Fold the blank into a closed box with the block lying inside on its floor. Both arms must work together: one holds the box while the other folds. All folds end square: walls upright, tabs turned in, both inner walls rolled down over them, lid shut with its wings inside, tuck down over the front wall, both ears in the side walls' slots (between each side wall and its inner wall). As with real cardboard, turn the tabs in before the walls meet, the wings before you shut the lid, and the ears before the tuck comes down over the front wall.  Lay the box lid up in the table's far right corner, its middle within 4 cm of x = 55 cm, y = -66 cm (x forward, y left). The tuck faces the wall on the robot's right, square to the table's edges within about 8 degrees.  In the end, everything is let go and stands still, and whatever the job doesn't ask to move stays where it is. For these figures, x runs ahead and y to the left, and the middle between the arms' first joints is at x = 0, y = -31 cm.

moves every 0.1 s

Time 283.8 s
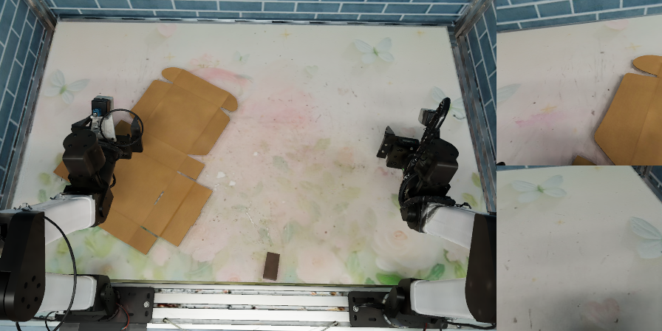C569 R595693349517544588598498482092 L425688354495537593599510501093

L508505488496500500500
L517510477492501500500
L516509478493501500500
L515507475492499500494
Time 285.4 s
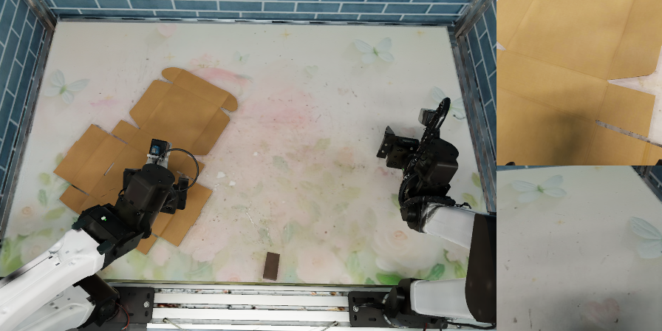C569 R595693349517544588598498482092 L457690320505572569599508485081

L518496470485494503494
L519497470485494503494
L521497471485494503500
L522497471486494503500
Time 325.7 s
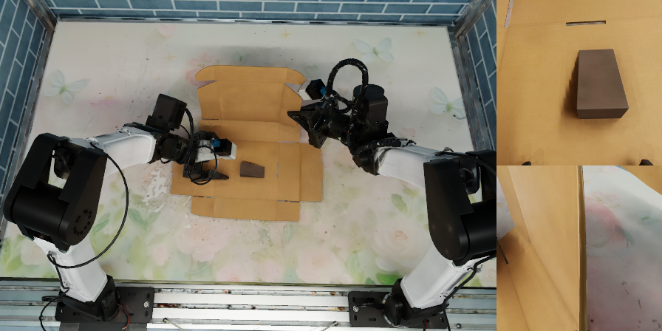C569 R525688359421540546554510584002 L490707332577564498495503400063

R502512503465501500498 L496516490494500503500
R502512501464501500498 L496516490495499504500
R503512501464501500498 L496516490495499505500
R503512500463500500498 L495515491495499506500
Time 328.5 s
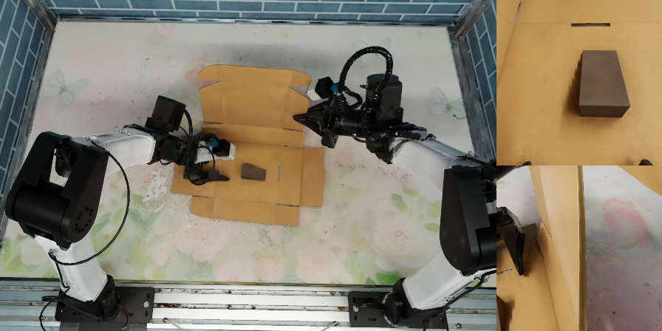C569 R527682352413538532538510592002 L490707331579561496494502400062

R494495485508495500498 L493514495497499507500
R494496484507495500498 L493513495497499507500
R494497484506495500498 L493513495497499507500
R495499484505495500498 L493513496497499507500
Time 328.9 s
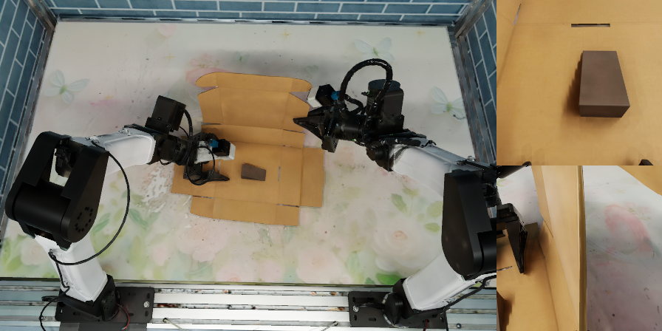C569 R527682350413536533536503593002 L490707331579561496494501400062

R495499486502496500498 L493513496497499507500
R495499488501496500498 L493513495497499507500
R495499489499497500498 L493513496498499507500
R494499489499497500498 L493513496498499507500
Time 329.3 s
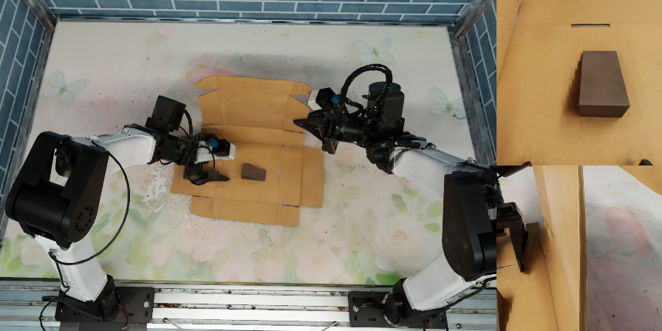C569 R527682350412535533536501593002 L490707331579561496494501400062

R495499489499497500498 L493513496498499507500
R495499489498497500498 L493513496498499507500
R495499490498497500498 L493513495498499507500
R495499491497498500498 L493513496498499507500
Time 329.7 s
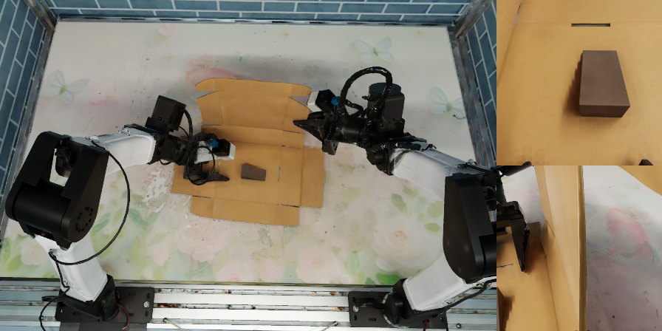C569 R527682349413535533535498594002 L490707331579561496494501400062

R496500492496498501498 L493513496498499507500
R496501493496498501498 L493513496498499507500
R496501494496498501498 L493513496498499507500
R496502495497498501498 L493513496498499507500
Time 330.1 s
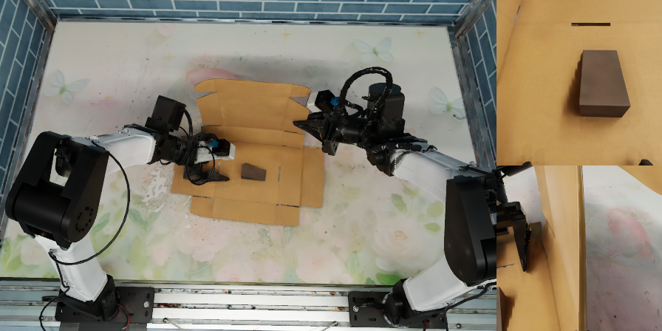C569 R527681349413536533535498594002 L490707331579561496494501400062

R497502495497498501498 L493513496498499507500
R497502496497498501498 L493513496498499507500
R497502496497498501498 L493513496498499507500
R497502496497498501498 L493513496498499507500
R497501496498498501498 L493513496498499507500
R497501497 L493513496498499507500
R497501497 L493513496498499507500
R497501497 L493513496498499507500
R497501497 L493513496498499507500
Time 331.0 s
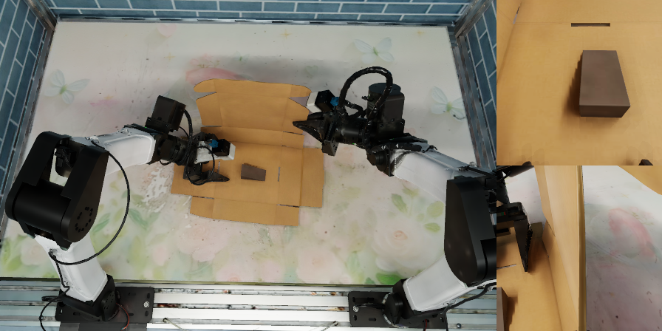C569 R526681348412536533534499594002 L490707331579561496494501400062

R498501498 L494513496498499507500
R498501498 L494513497498499507500
R498501498 L494513497498499507500
R498501498 L494513497498499507500
R498501499 L494513497498499507500
R498501499 L494513497498499507500
R498501499 L494513497498499507500
R498501499 L494513497498499507500
R498501499 L494513497498499507500
R498501499 L494513497498499507500
R499502499495500501498 L494513497498499507500
R500504500490500501498 L494513497498499507500
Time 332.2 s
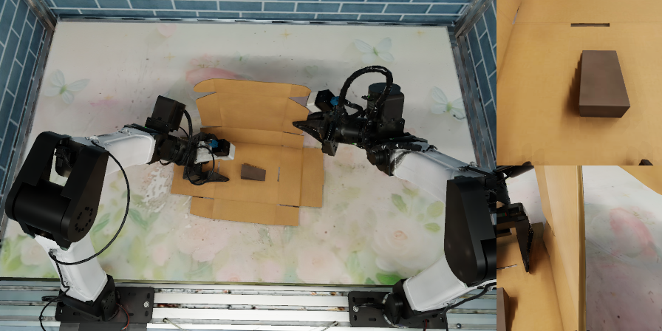C569 R526681348412536532534500594002 L490707331579561496494501400062

R500505502483500501498 L494513497499499507500
R501507504477500502498 L494513497499499507500
R502509505473499502498 L494513497498499507500
R503510505471499503498 L494513497498499507500
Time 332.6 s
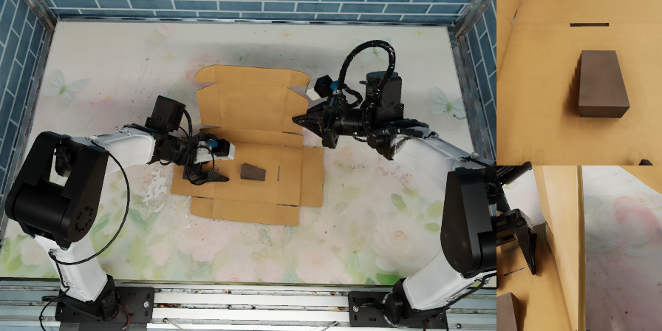C569 R526681351412540525535519592002 L490707331579561496494501400062

R502507503476499503498 L494513497498499507500
R502505502482499502498 L494513497498499507500
R501500496497499501498 L494513497498499507500
R501496493509499500498 L494513497498499507500
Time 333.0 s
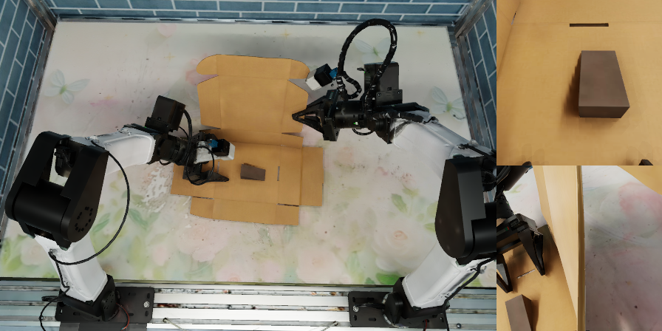C569 R526681352411542519534532588002 L490707331579561496494501400062

R500495490518500500498 L494513497498499507500
R498492490523500499498 L494513497498499507500
R498493494522500498498 L494513497498499507500
R499494500520501498498 L494513497499499507500
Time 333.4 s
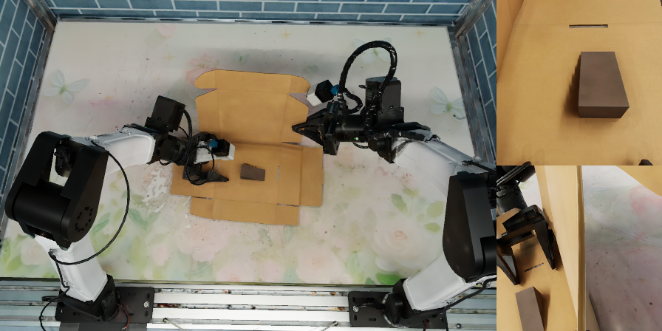C569 R526682345411540521533525591002 L490708331579561496494501400062

R500494503518502498498 L494513497499499507500
R500495503517502498498 L494513497498498507500
R501496502516502498498 L494513497498499507500
R501497502515502498498 L494513497498499507500
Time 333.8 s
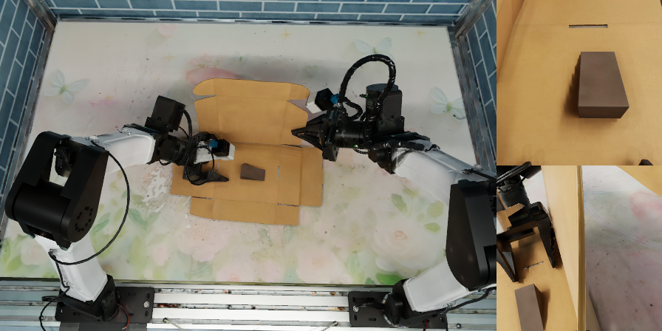C569 R526682343411539524533518593002 L490708331579561496494501400062

R501497503514502498498 L494513497499499507500
R501496505512502498498 L494513497499499507500
R501495508511502498498 L494513497498499507500
R502495509511502498498 L494513497498499507500
